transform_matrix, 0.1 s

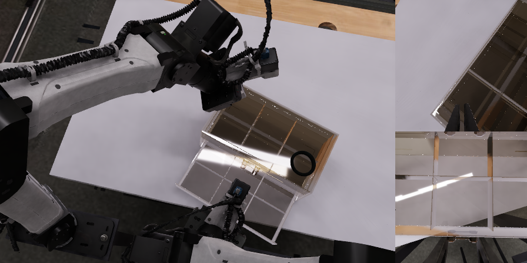R 80 -73 24, 48 -16 -86, -32 -95 0, 36. L 314 -61 119, 20 -58 -79, -95 -31 -1, 6. Camera 14 -40 709, 33 7 -94, 20 -98 0
right matrix: 0.819 -0.316 0.479 0.080 -0.273 -0.949 -0.159 -0.073 0.505 -0.001 -0.863 0.024; gripper: 0.036
left matrix: 0.242 -0.950 0.196 0.314 -0.756 -0.311 -0.577 -0.061 0.609 -0.009 -0.793 0.119; gripper: 0.006

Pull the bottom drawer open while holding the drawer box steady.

right matrix: 0.841 -0.339 0.421 0.063 -0.302 -0.941 -0.155 -0.065 0.449 0.003 -0.894 0.025; gripper: 0.033
left matrix: 0.265 -0.948 0.174 0.308 -0.772 -0.317 -0.551 -0.056 0.578 0.011 -0.816 0.111
